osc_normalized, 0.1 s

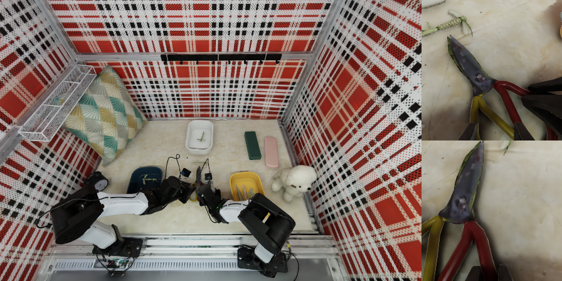R 276 -49 14, 67 27 -69, 28 -95 -10, 13. L 271 24 56, 58 -51 -63, -54 -82 16, 29. Camera -72 -103 892, 61 5 -79, 8 -100 0

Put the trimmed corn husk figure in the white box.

[0.000, 0.000, 0.000, 0.000, 0.000, 0.000, 1.00, -0.020, 0.029, -0.067, 0.122, 0.056, -0.150, 0.33]
